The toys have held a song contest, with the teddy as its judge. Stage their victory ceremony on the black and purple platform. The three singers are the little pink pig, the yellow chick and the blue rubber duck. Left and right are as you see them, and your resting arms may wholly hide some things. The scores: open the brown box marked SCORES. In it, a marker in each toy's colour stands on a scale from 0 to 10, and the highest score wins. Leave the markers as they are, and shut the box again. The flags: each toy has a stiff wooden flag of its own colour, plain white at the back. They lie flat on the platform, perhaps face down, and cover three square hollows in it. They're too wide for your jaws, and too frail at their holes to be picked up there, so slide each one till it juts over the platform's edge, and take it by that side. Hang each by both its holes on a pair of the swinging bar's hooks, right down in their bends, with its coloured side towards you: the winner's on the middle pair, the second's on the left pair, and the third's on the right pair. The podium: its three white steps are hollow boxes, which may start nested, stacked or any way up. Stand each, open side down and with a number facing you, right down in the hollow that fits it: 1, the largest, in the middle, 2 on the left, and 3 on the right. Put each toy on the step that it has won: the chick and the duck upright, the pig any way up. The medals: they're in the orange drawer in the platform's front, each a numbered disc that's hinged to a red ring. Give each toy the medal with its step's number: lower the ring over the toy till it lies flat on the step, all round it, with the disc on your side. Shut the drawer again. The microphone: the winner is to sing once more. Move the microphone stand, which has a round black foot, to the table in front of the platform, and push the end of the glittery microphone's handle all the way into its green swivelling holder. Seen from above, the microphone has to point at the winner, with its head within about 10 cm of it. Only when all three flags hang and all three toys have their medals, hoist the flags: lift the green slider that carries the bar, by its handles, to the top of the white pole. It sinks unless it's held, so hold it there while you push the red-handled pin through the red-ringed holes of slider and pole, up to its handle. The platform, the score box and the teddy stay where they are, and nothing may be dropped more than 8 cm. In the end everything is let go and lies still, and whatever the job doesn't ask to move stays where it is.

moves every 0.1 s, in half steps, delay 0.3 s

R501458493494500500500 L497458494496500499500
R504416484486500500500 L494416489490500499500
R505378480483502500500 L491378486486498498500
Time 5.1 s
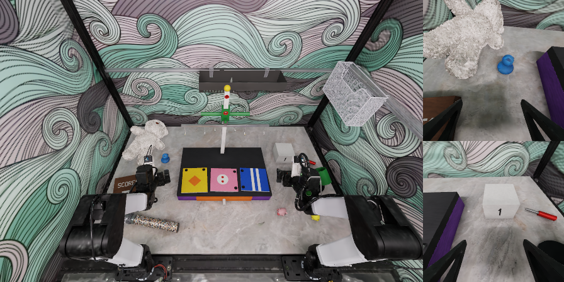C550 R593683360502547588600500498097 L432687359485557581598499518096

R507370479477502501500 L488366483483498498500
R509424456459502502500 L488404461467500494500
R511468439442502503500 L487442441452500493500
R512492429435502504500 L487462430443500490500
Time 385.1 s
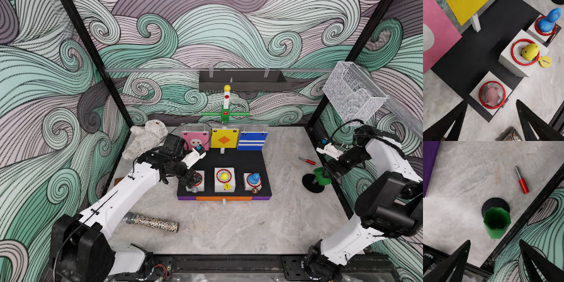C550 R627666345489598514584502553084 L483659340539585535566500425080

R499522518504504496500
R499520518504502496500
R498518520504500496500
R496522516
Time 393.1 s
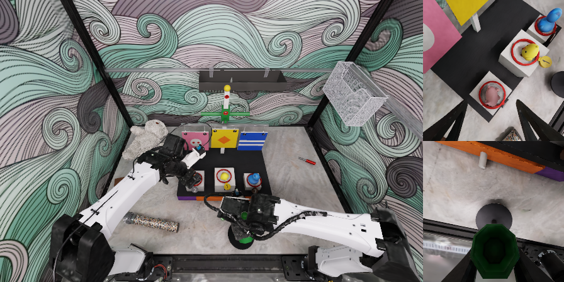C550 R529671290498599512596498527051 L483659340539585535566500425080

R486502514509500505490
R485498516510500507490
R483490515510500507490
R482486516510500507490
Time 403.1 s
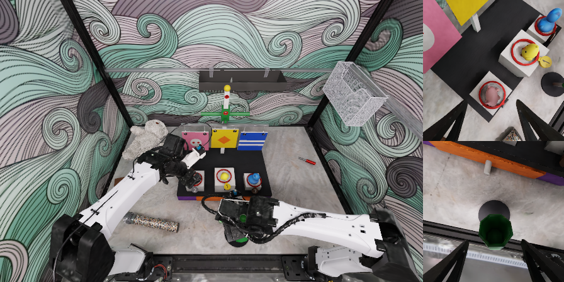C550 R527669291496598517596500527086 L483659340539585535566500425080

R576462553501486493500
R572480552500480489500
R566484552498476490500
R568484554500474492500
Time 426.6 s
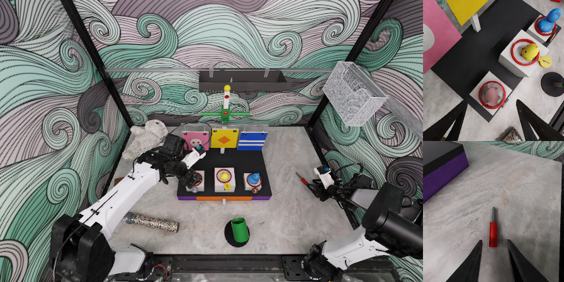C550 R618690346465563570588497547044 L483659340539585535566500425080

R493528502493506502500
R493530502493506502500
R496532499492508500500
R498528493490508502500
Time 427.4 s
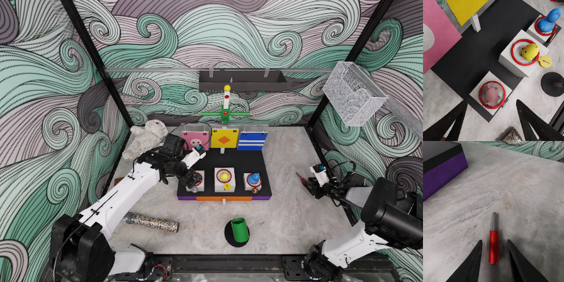C550 R616693350464561571588498547044 L483659340539585535566500425080

R502522486490508502500
R501524484490506502500
R501524484489506500500
R501524484489506500500
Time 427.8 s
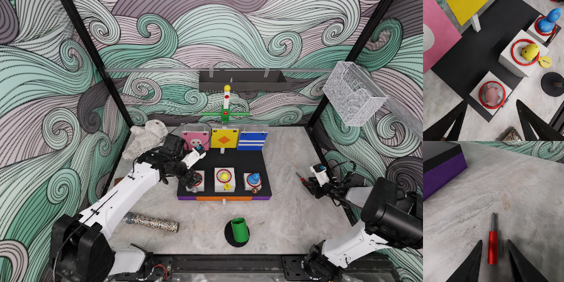C550 R616693351464561571588497547044 L483659340539585535566500425080

R500522486490506502500
R501522484490506502500
R501522484490506502500
R500522486490506502500
R500522486490506502500
R501522484490506502500
R501522484490506502500
R500522486490506502500
R500522486490506502500
R500522486490506502500
R501522484490506502500
R501522484490506502500
R500520486490506502500
R501518487492506500500
R501518487492506500500
R500518489492506500500
R500516489493506502500
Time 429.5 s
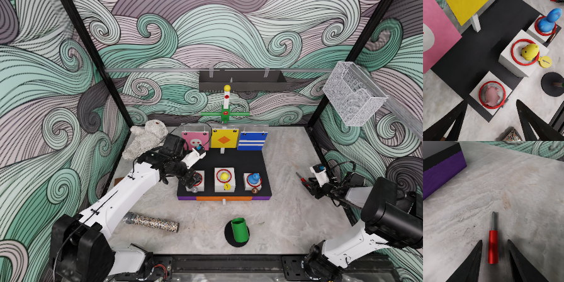C550 R616694350465561571589498546044 L483659340539585535566500425080

R500516489493504502500
R501514490494504500500
R501514490494504500500
R501514490494504500500
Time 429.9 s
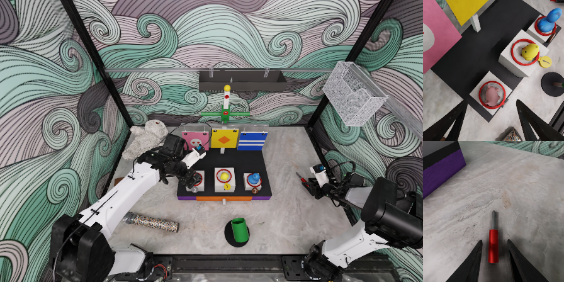C550 R616694350465562570589498546044 L483659340539585535566500425080

R501514490494504500500
R501514490494504500500
R500514492494504500500
R501512493494504500500
R501508496
R503506497
R500506497497502500460
R500504497497502500460
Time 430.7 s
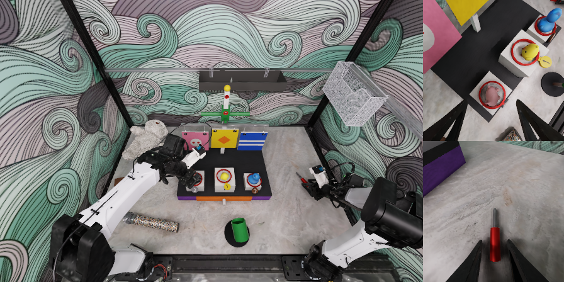C550 R616695349466563570589499545044 L483659340539585535566500425080

R500504497497502500476
R500504497497502500486
R500504497497502500486
R500504497497502500486
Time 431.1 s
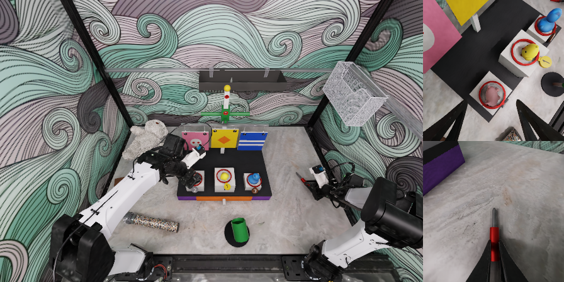C550 R616695349466563570589499545016 L483659340539585535566500425080

R500504497
R500504497
R500504497
R500504497
R500504497
R500504497
R500504497
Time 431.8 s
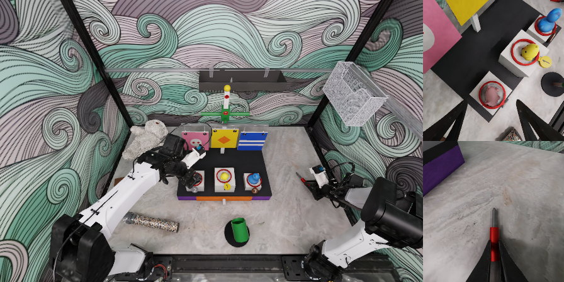C550 R616695349466563570590500544016 L483659340539585535566500425080

R500504497
R500504497
R501504496
R501504496
R501504496
R501504496
R498480496 L506464522501472482495
R497456494 L514428546501446465495
R463424487496504513490 L520392563500426445491
R429394488498506526490 L524362576503416433494
R399376487500508538490 L522356573500414425491
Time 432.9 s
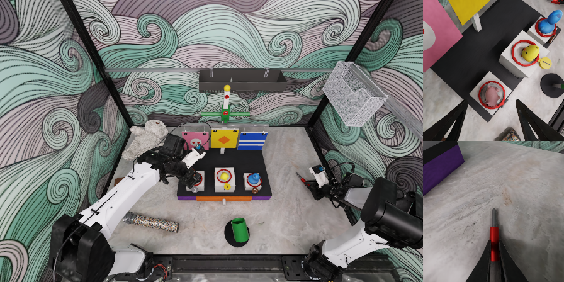C550 R616695349467564569590500544016 L483658341539585536570497429078

R385378479496510548490 L519358567498414421493
R379386473491512555490 L516370565494414420491
R378386472489514558490 L512376566494414420494
R376384473487514560490 L509386569494412420491
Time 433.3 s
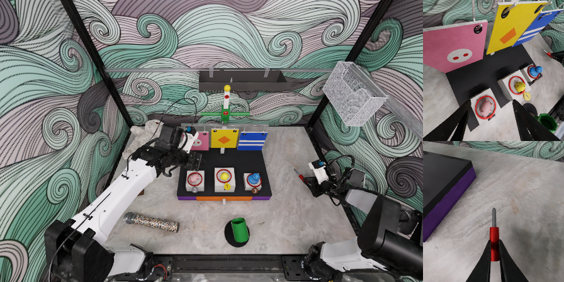C550 R606681346464563569591507541016 L487642350545573551588474459067

R378382478487516560490 L510396570495412418494
R384380486489516558490 L509414572495412418491
R391374496490518557490 L508430576494410420494
R396362508491520555490 L506442575497408417491
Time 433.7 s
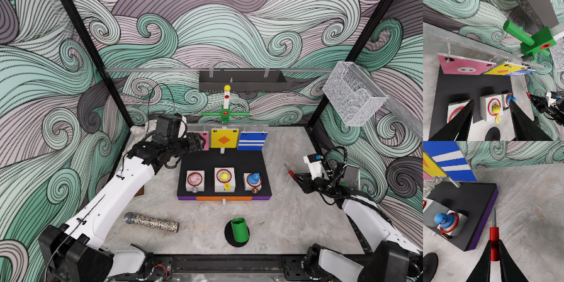C550 R586665342454557568589529536016 L488627358545560566581442498056

R397350518496522554490 L506444572501408415494
R397346527497524555490 L502444565508414416492
R400344532498526554490 L499442559511420419494
R402336542503526555490 L496452557513440437500
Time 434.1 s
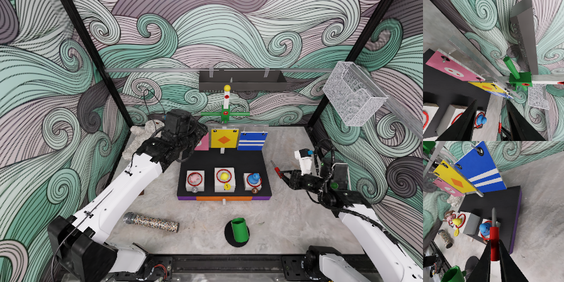C550 R569654338445552565582550528016 L491621365536552578555421527047

R404330552504526556490 L494462555514458456500
R404328558507526556490 L493470543514474474500
R402324559508526558490 L495474528512484484500
R401320560510524559490 L496472518510490490500
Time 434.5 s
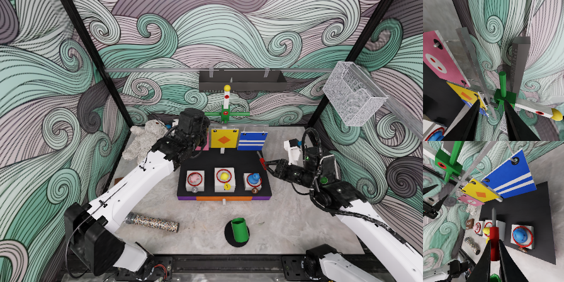C550 R549637340439546565569571514016 L493618373521543588511409541039

R401316560510524562490 L496470516510492493500
R401314558510524562490 L498474514508492494500
R402312553510522562490 L499478513510494496500
R432340551513518553490 L496484513508494497500
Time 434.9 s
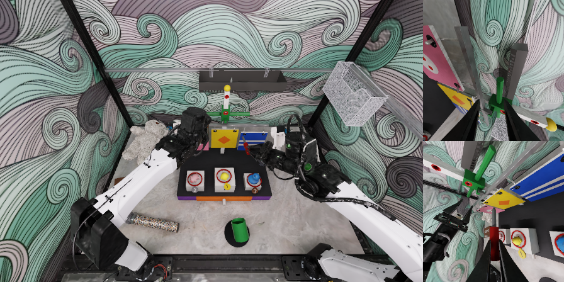C550 R531622346438538568555584502016 L493618376518540590502409540039

R462368549515514542490 L496484513508494497500
R491402547515510531490 L497486511507494498500
R497414547518504522490 L497486511507494498500
R502418532520502519490 L497486511507494498500
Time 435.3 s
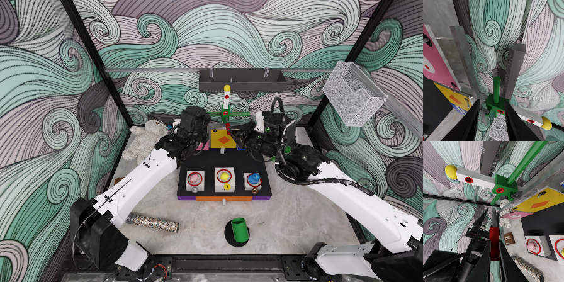C550 R515606354438529573537593495016 L493617376518539590501408539039

R505418521522500518490 L496486513507494498500
R502416507522496518490 L496486513507494498500
R500414506524496518490 L496486513506494497500
R500414506524496518490 L497486511506494497500
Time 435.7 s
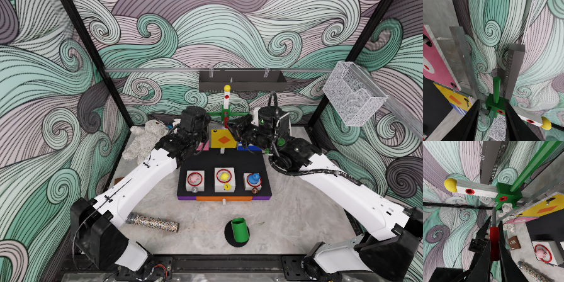C550 R514606360440528575533594491016 L492617376518539590501408539039

R502414507524496518490 L497486511506494497500
R503414506523496516490 L497486511507494498500
R503414506523498516490 L497486511507494498500
R502416504523496516490 L497486511507494498500
R502416504523496516490 L497486511507494498500
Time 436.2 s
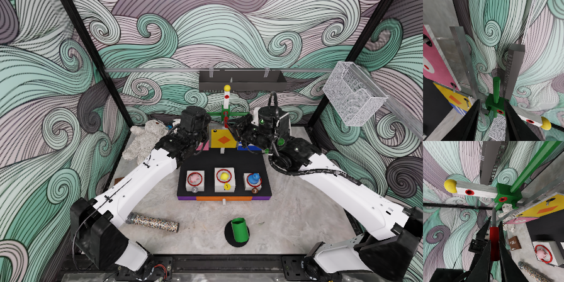C550 R514606360440528575533594491016 L492617376518539590501408539039

R500416506523496516490 L496486513507494498500
R500416506523496516490 L496486513507494498500
R502416504523496516490 L497486511507496498500
R502416504523496516490 L497486511507496498500
R500500500500500500490 L500500500500500500500
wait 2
R499480504507498504490
R497466506510498507490
R497464503512498508490
R497464503512498508490
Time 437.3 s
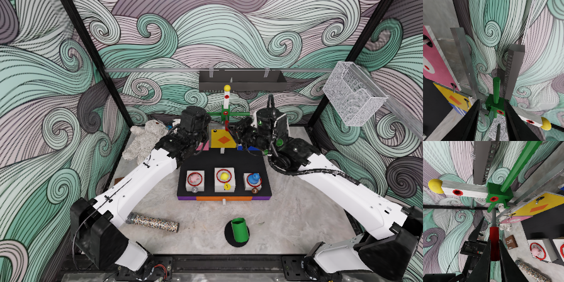C550 R515610360442533574535593486016 L492617376517539591501408539039

R497464503512498508490
R496464504512498508490
R496464504512498508490
R497464503512498508490
R497464503512498508490
R497464503510498507490
R497464503510498507490
R497464503510498507490
R497442506517498511490
R497400509529496519490
R497380506533494523490
R496388504530494520490
R500412503526496516490
R503436500520496511490
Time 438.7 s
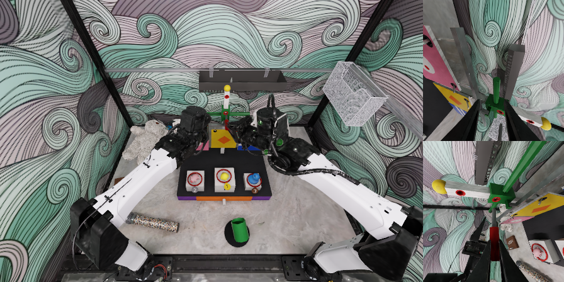C550 R515607360441530575533594488016 L492617376517539591501408539039

R503448500516496507490
R504452498513496507490
R504454498513498507490
R504454498514498505490
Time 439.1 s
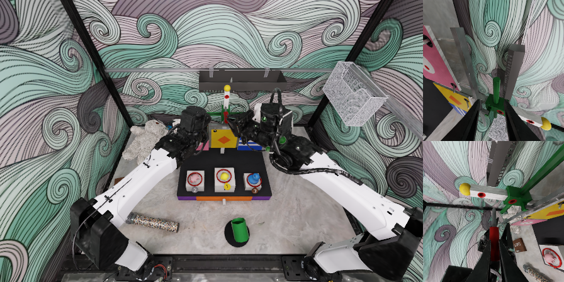C550 R514601361439522576528596495016 L492617376517539591501408539039

R506454500514498505490
R506454500514498505490
R506454500514498505490
R504454498514498505490
R504454498514498505490
R504456498513498507490
R504458498513498507490
R504458498511498505490
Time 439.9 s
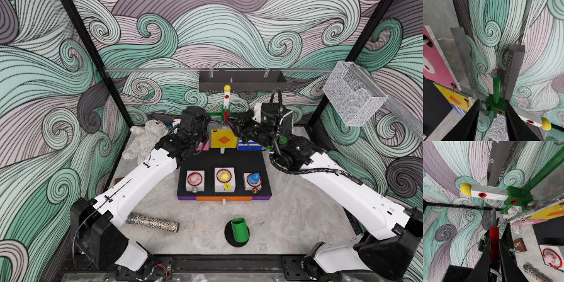C550 R514600361439522576528596495016 L492617376517539591501408539039

R504460498511498505490
R504462496511498505490
R504462496511498505490
R504462496510498504490
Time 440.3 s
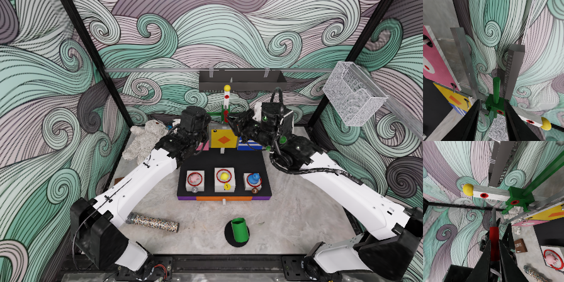C550 R514599361439521577528596497016 L492617376517539591501408539039

R504464496510498504490
R504464496509498505490
R504464496509498505490
R504464496509498505490
R504464496509498505490
R504464496509498505490
R504466496509498505490
R503472497507498504490
R503480497506498503490
R503484497
R503486497
R501488496
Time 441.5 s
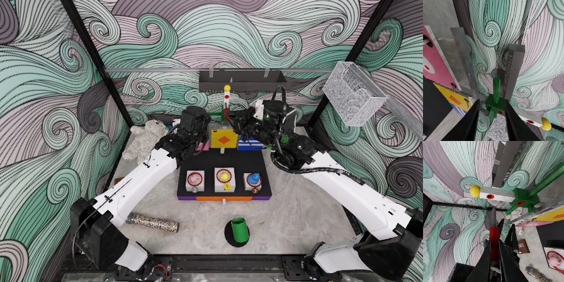C550 R514597361438518577526596498016 L492617376517539591501408539039

R503488497
R503488497
R503488497
R503490497
R503490497
R503490497
R503490497
R503490497
R503490497
R504490496
R503490497 L499496504501498499500
R503492497 L499490510504496498500
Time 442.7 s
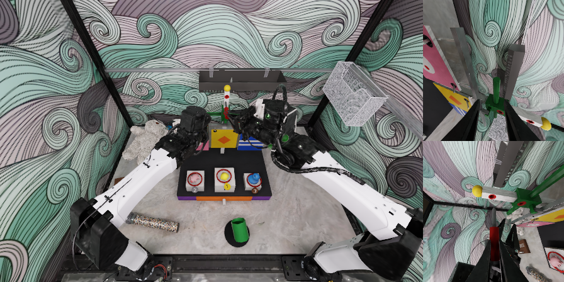C550 R514596361438517576526597500016 L492617376517539591501408539039

R503492497 L497486511507496498500
R503494497 L499486510507496498500
R503494497 L500488508
R503494497 L500492506
R501494499 L500494506
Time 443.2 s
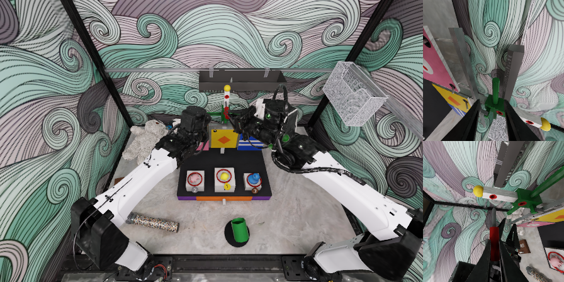C550 R514596361438517576526597500016 L492616377517538591500408538039

R501496499 L499496504
R501496499 L499496504
R501496499 L499496504
R501496499 L500496503
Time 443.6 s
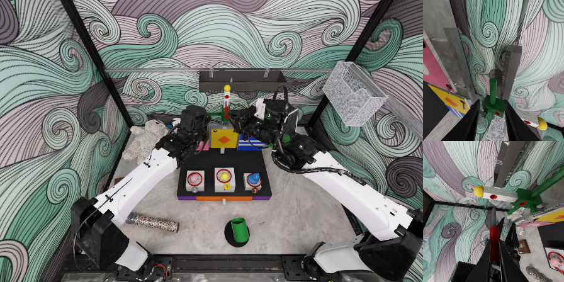C550 R514595361438516576526597500016 L492615377516536592499407537039

R501496499 L502498504
R501496499 L502498504
R501496499 L499498504
L500496503
L500496503
L500498503
L499498504
L500502514
L502506524
L506508531
L505506535
L505498532
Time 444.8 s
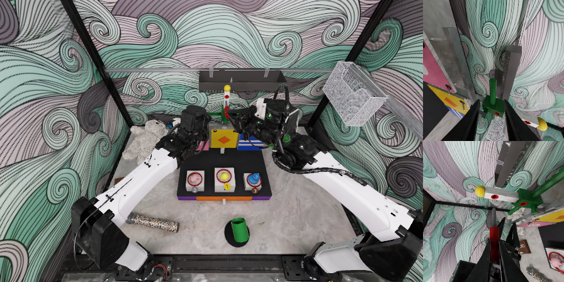C550 R514595361438516576526597501016 L492616377516536592499407537039

L505492530
L508490527
L508490518
L507492515
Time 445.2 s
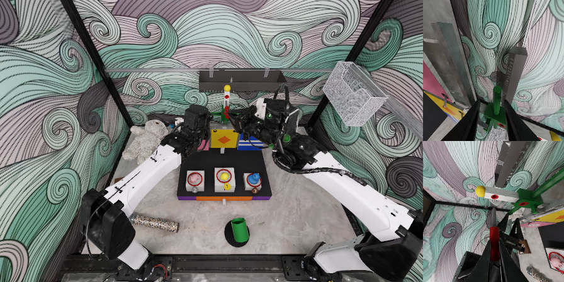C550 R514595361438516576526597501016 L493619382515537592499407538039

L509494517
L508496521
L508496521
L506496514
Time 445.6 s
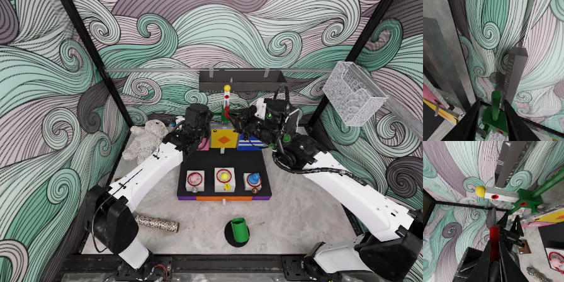C550 R514595361438516576526597501016 L493619384514537592499407537039

L506492508
L506488506
L506488506
L506488506
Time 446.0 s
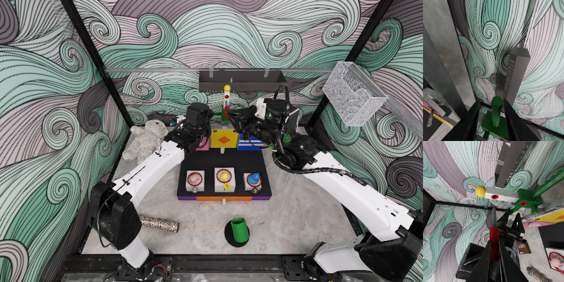C550 R514595361438516576526597501016 L493620387514537592499407538039

L506488506
L506490506
L504492504
L506492506
L504492504
L504492504
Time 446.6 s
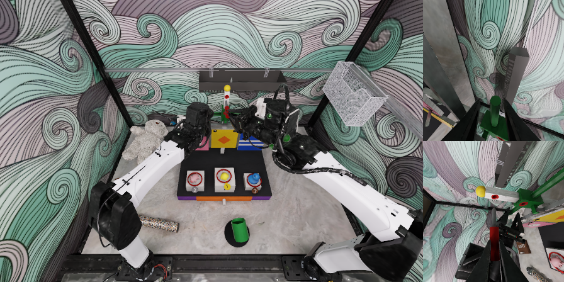C550 R514595361438516576526597501016 L493620387515537592499407537039

L504492504
L504492504
L504492504
L504494504
L504496504
L504500501
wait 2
